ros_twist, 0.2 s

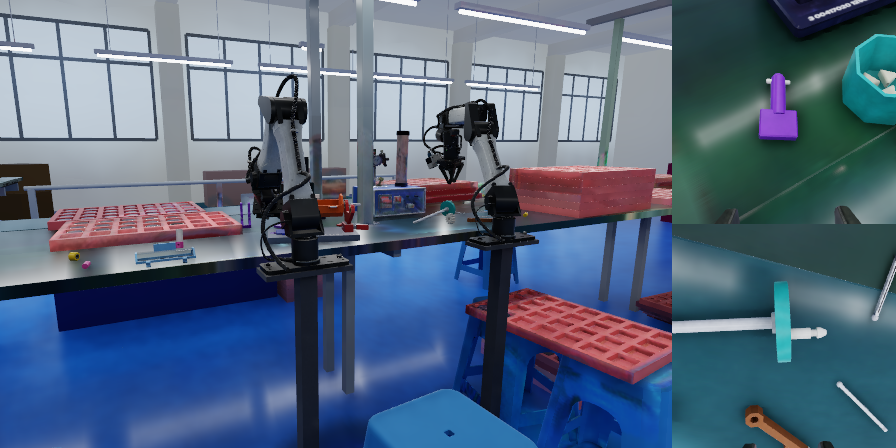R 433 -480 152, 9 -15 -98, 27 -95 17, 27. L 480 234 54, 70 -41 -58, -50 -87 2, 42. Camera -882 649 288, 89 -42 -18, -43 -90 0

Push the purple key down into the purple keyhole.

right_twist: {linear: {x: -0.007, y: 0.001, z: -0.025}, angular: {x: 0.02, y: 0.05, z: -0.02}}
right_gripper: {position: 0.027}
left_twist: {linear: {x: 0.015, y: -0.008, z: -0.022}, angular: {x: -0.01, y: 0.03, z: -0.02}}
left_gripper: {position: 0.044}
